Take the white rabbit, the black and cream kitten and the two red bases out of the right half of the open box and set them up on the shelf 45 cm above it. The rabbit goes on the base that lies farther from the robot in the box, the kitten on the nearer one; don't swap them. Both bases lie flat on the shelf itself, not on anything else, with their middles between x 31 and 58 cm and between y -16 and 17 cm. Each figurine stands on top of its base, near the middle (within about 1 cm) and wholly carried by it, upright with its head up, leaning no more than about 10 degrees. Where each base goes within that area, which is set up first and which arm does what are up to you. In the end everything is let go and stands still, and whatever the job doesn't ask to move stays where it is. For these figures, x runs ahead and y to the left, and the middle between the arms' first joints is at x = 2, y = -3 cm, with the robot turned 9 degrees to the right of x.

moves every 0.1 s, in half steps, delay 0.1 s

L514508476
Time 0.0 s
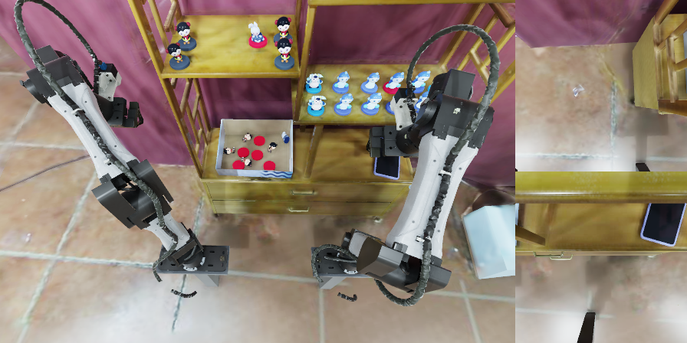C557 R578629349501589546600501497093 L411628375503588548600500493093

L531514451501502498500
L545516428504504499500
L550506423509506502500
L553504426511508503500
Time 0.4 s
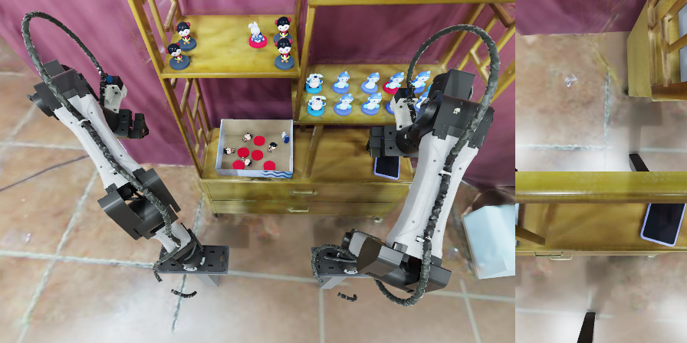C557 R578629349501589546600501497093 L414633369505589545600498494093

L538502455511506501500
L542510462508508500500
L548518463508510498500
L562526451505510497500
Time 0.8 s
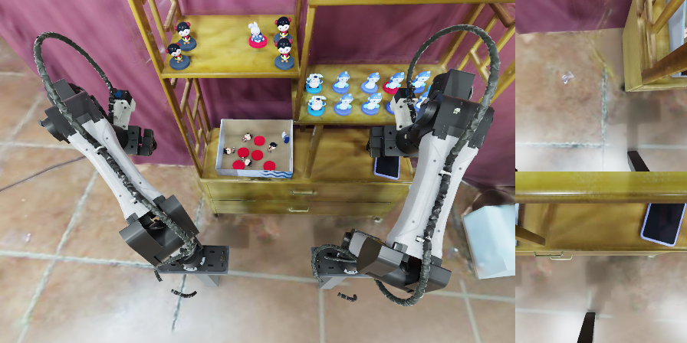C557 R578629349501589546600501497093 L422635358504587548600500492093

L548510463508508498500
L555512471506512498500
L566522475503514497500
L579536469501518496500
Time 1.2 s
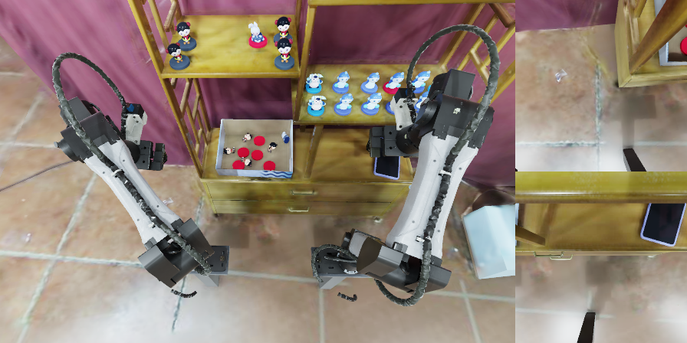C557 R578629349501589546600501497093 L429639352505587550599501488093

L558520477501510498500
L553520482502510499495
L557528487498512499495
L569544486493516498500
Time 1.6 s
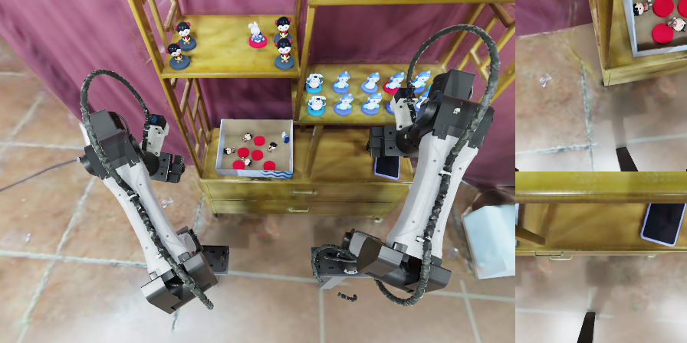C557 R578629349501589546600501497093 L441643348511586550597501477091

L545528490495506497500
L540528504495502497495
L543532516493502498495
L561544521489510497500
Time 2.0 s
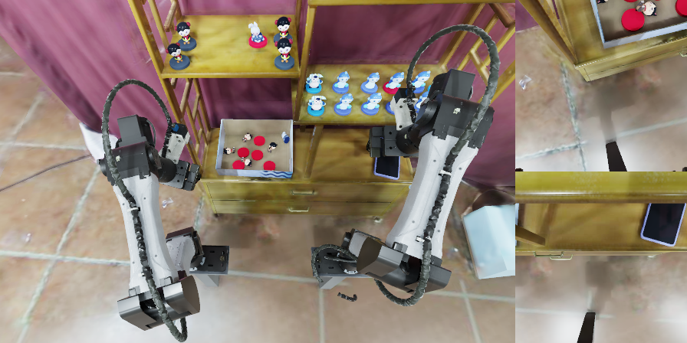C557 R578629349501589546600501497093 L451649346518588545594498467086

L538530519493502498500
L531530533493494498495
L536532542491492498495
L552540549487498499495
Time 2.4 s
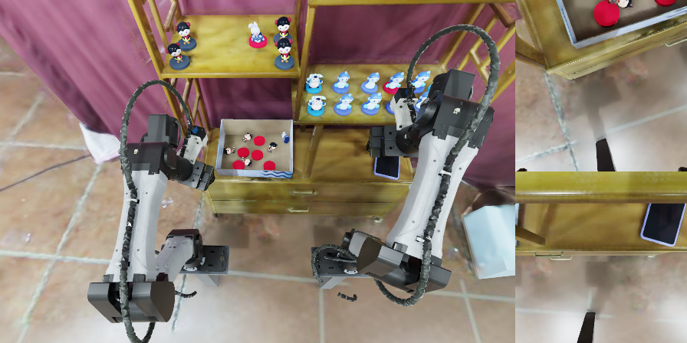C557 R578629349501589546600501497093 L458655348522590538592494461083

L537530540492496500500
L532528545494492500494
L538528550496492499494
L548532558494492500500
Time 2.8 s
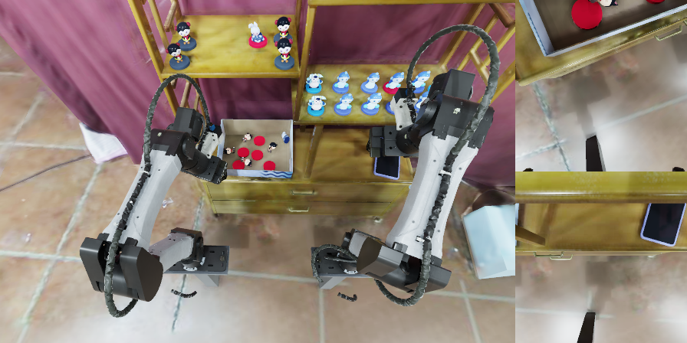C557 R578629349501589546600501497093 L466662354523593528591490459076

L537524546496494499500
L534520551498490499495
L536518559498490499495
L547526568496490499500
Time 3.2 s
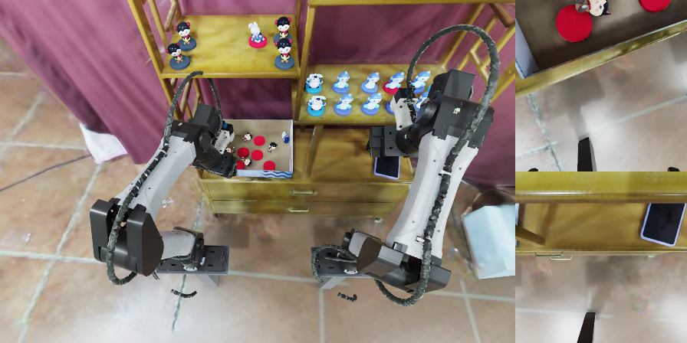C557 R578629349501589546600501497093 L474669361522595521591487461070

L537514556500492500500
L538510558501490498500
L539510564501488498500
L548522574498488499500
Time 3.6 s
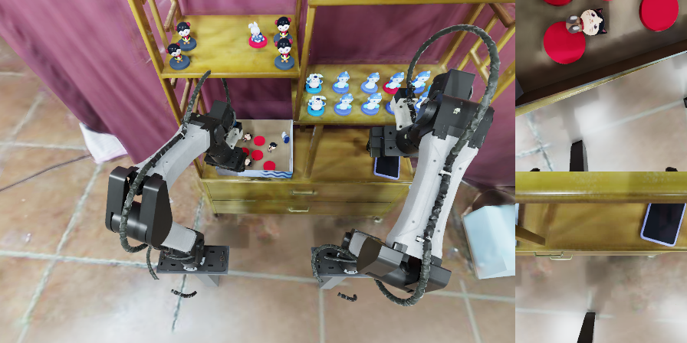C557 R578629349501589546600501497093 L480675368521596516592486464069

L535518557498490499500
L538516552494488500500
L547514554491486498500
L559522561485484500500
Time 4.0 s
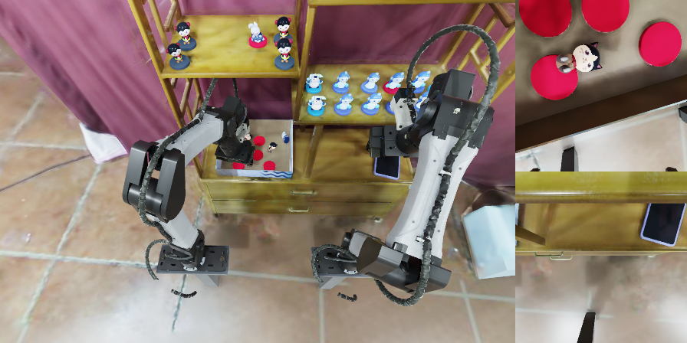C557 R578629349501589546600501497093 L486681377521597513594484469069

L544520540487486499500
L542514526484484502500
L541504516482484503500
L550502518480484503500
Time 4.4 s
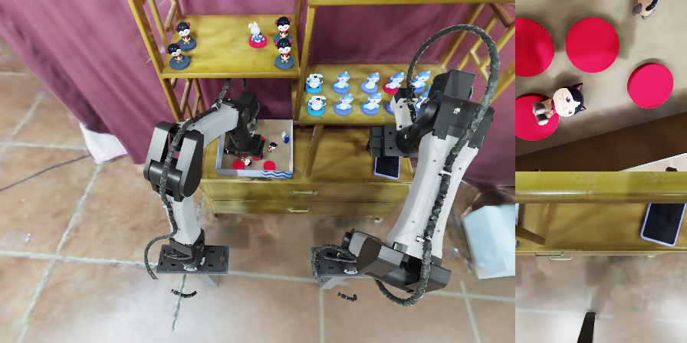C557 R578629349501589546600501497093 L492686384519598508595483475069

L541508508478486504500
L523506494480488503500
L518504489480488503500
L516502490483490505500
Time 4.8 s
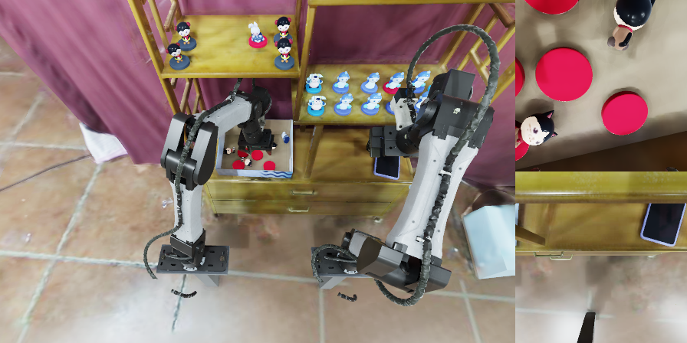C557 R578629349501589546600501497093 L500687388519598503597482481069

L520502491485492504500
L518504489485494504500
L515504488485494504500
L516504492485492504500
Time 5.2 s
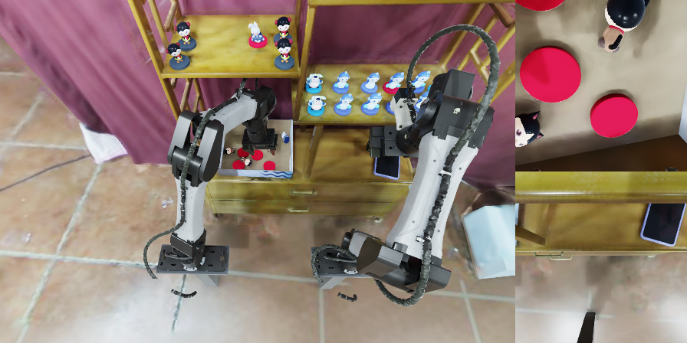C557 R578629349501589546600501497093 L503688389517598499597483486069

L516504490487492505500
L510502489489494505500
L503500487491496504500
L499498490490498503500
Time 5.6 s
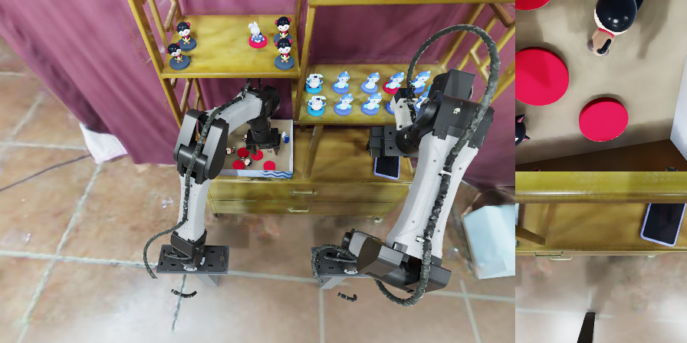C557 R578629349501589546600501497093 L506689389516599496598483489069

L498498492492498502500
L498498492492498502500
L498498492492498502500
L498500492494498502500
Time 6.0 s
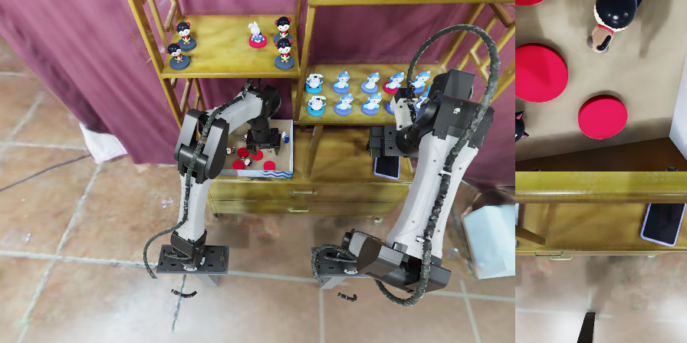C557 R578629349501589546600501497093 L506688388516599494598483489069

L498500494
L499500496
hold
hold
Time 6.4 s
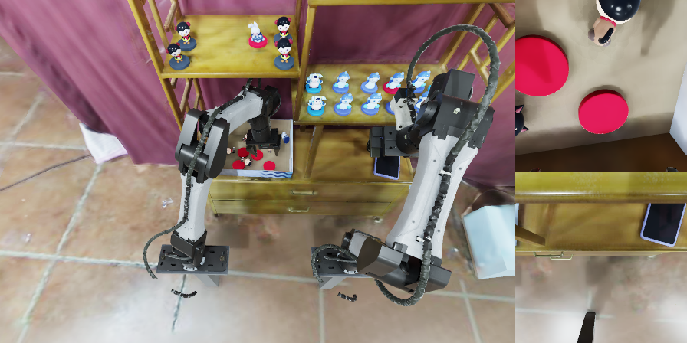C557 R578629349501589546600501497093 L506688387516598493598484490069

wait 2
L506510500504502507500
L513520501506502515500
L516530500507502521500
L517534504508502525500
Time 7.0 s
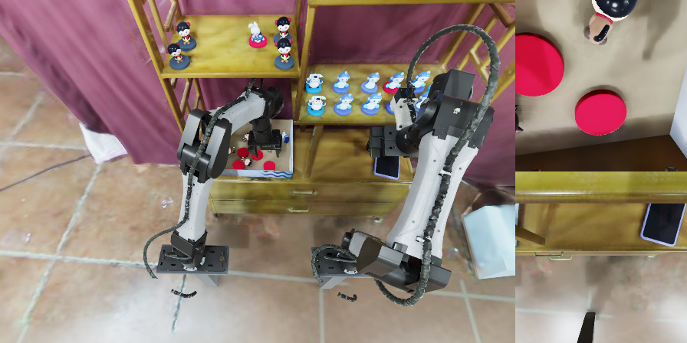C557 R578629349501589546600501497093 L507690387513599492599486490069

L506536507509500520500
L497534511510498516500
L490534511509498510500
L487538507506498509500
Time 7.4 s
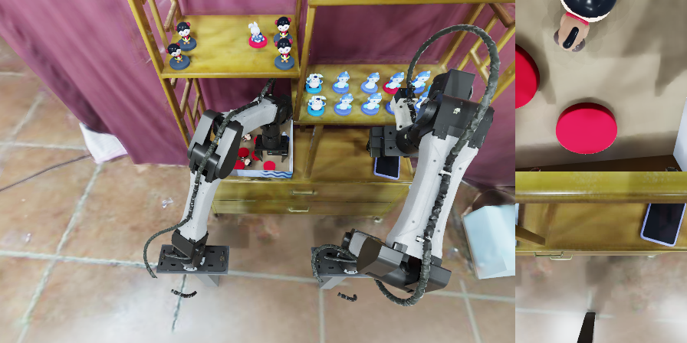C557 R578629349501589546600501497093 L511695386505600494599494488069

L486536504504500509500
L488536501503500510500
L490532503504500507500
L488532501504500507500
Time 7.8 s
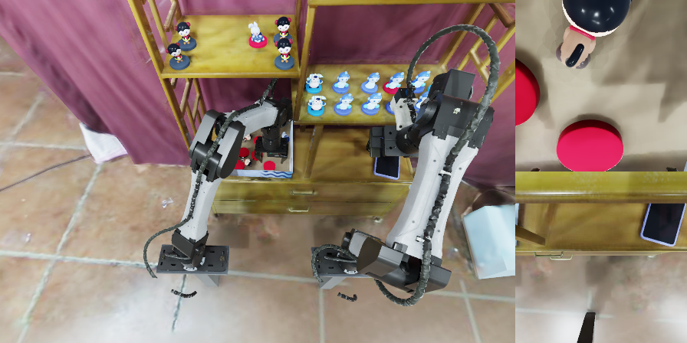C557 R578629349501589546600501497093 L510698387504600495599496488069

L487526499502500508500
L487526499502500508500
L488528501502500508500
L489528499502500508500
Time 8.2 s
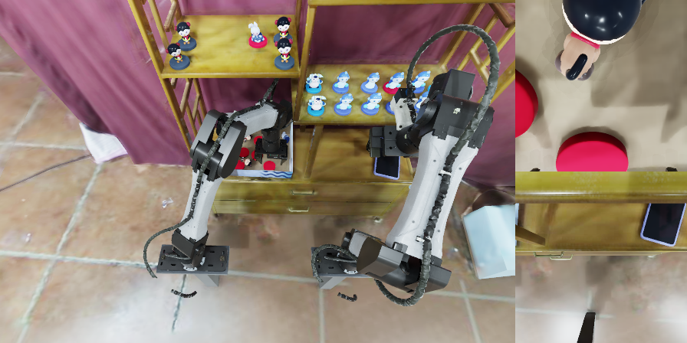C557 R578629349501589546600501497093 L510701387503600496599497488069

L489526497502500506500
L489520497502500506500
L489516497502500506500
L489512499502500506500
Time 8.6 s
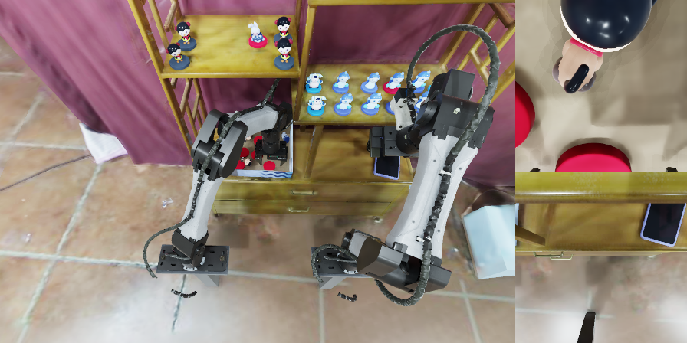C557 R578629349501589546600501497093 L510702387502600496599497488069

L489512497502500506495
L489512497502500506495
L491512496502500506494
L494506500501500504494
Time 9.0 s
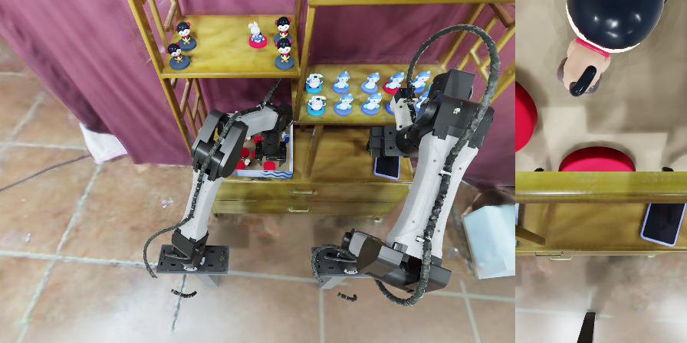C557 R578629349501589546600501497093 L509703387501600496599498489064

L498502501502500501494
L500502500500500500494
L499500498500500500494
L502498499500500500494
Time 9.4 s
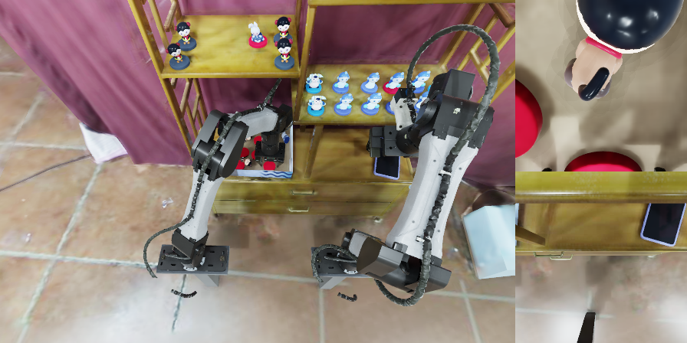C557 R578629349501589546600501497093 L508704387500600497599500489055

L502498499500500500494
L500498500500500500494
L500498500500500500494
L500498500500500500494
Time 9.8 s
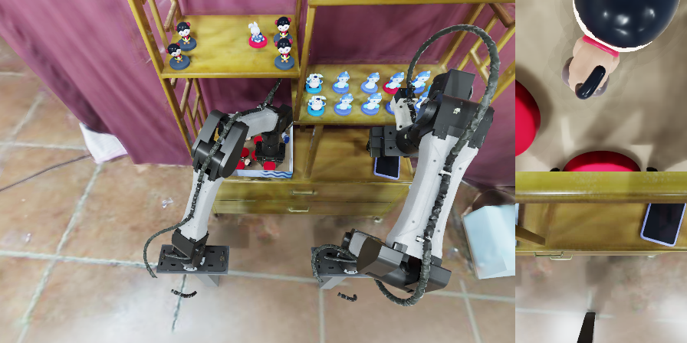C557 R578629349501589546600501497093 L509704387500600497599500489047

L500498500500500500494
L500498500500500500494
L500498500500500500495
L500498500500500500495
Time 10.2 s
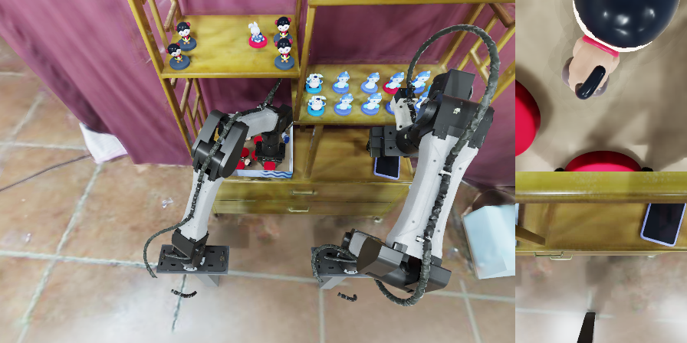C557 R578629349501589546600501497093 L509704387500600497599500489043

L500498500500500500507
hold
hold
hold
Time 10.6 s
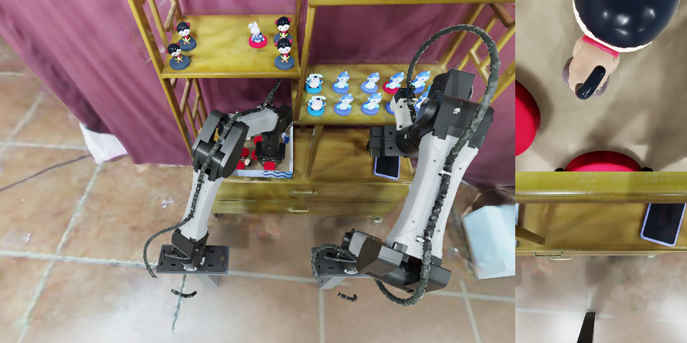C557 R578629349501589546600501497093 L509704387500600497599500489043

L500486500499500498509
L500474500497500497500
L501446502495500489500
L503418503494500479500
L496394509502500468500
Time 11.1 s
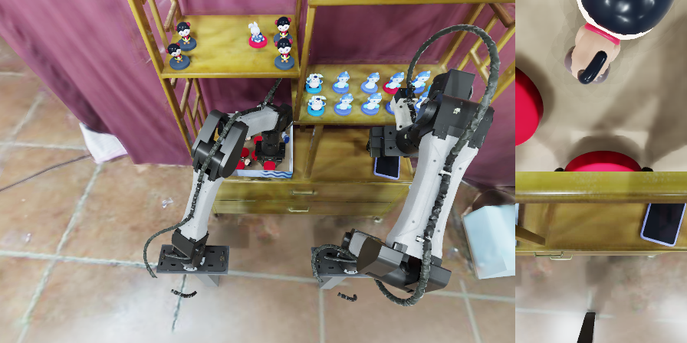C557 R578629349501589546600501497093 L509702386500600494599499489044

L483374515508498461500
L477374516521500461500
L473390507526502466500
L475410490533504475500
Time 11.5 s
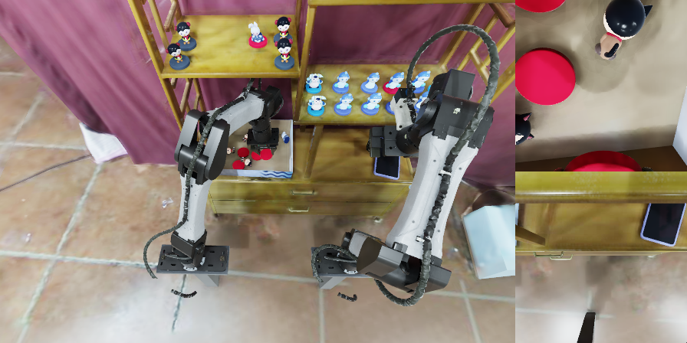C557 R578629349501589546600501497093 L504687389514599500599486492044

L479416485540504477500
L483408465552502485500
L486396452559500489500
L484384438564500494500
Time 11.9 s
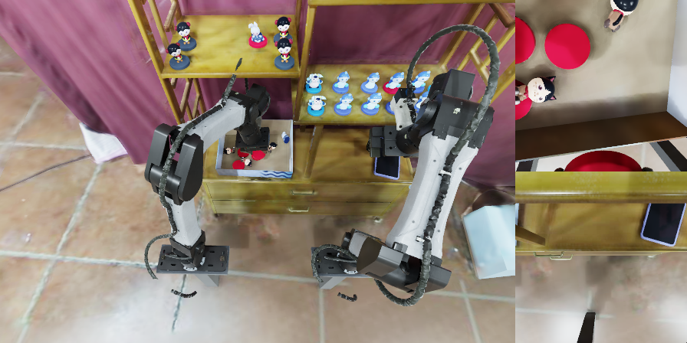C557 R578629349501589546600501497093 L499677383521597512598481489044

L487380433563498494500
L474378439559496495500
L463378444553492497500
L452378449549492498500
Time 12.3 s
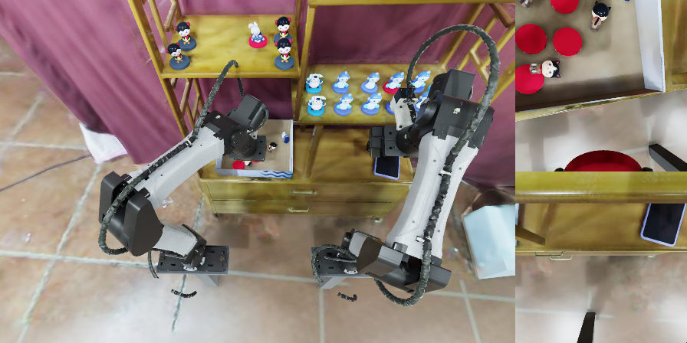C557 R578629349501589546600501497093 L496657367524587542596483480044

L445380446543492499500
L443374455541494500500
L445360463543494497500
L449346478543492497500
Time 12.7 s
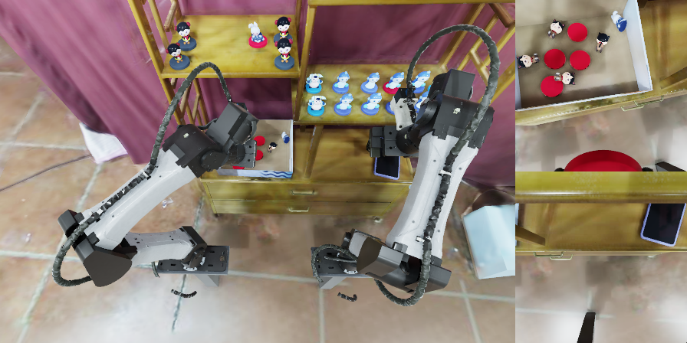C557 R578629349501589546600501497093 L490639357525576559596487476044

L447344487541492498500
L450346505537490499500
L452350514533490502500
L459354531533490506500
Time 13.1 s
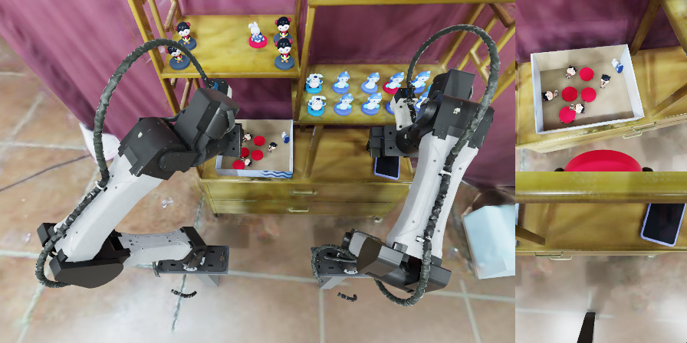C557 R578629349501589546600501497093 L484613354527562574596487476044

L464358544529490509500
L471372565528488513500
L476378576526488514500
L483398577524490514500
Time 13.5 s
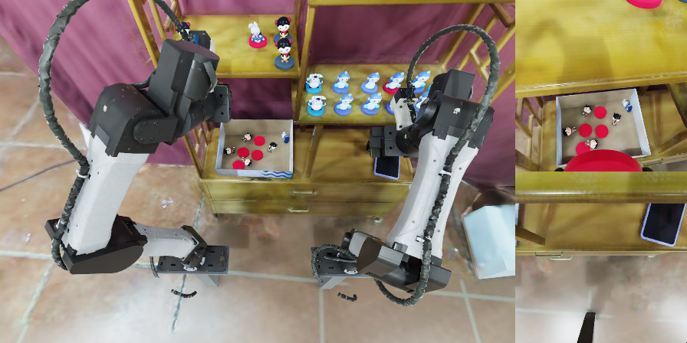C557 R578629349501589546600501497093 L479591362520552583598492482044

L487414576522492513500
L491448546515498509500
L490462517513502503500
L495474495510506499500
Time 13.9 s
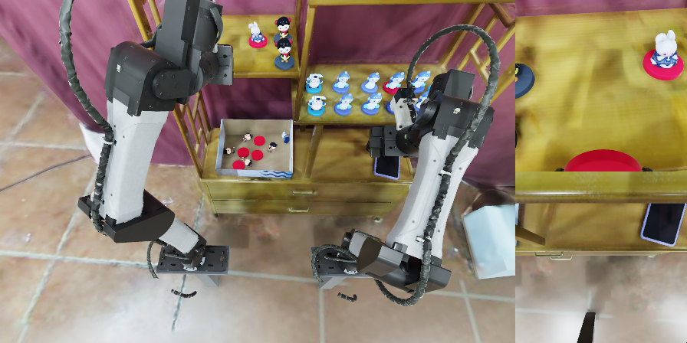C557 R578629349501589546600501497093 L479582375510548587599501488044

L496474493510506497500
L496474493511504495500
L497474495511504495500
L497474495511502493500
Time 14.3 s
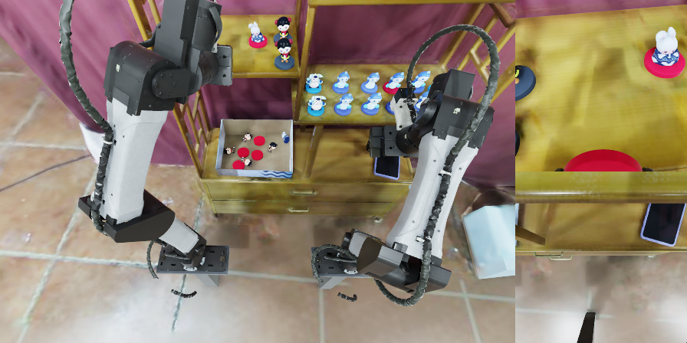C557 R578629349501589546600501497093 L478582374511548587599502486044

L500480500507502496500
L506492507
L506498509
L506498507
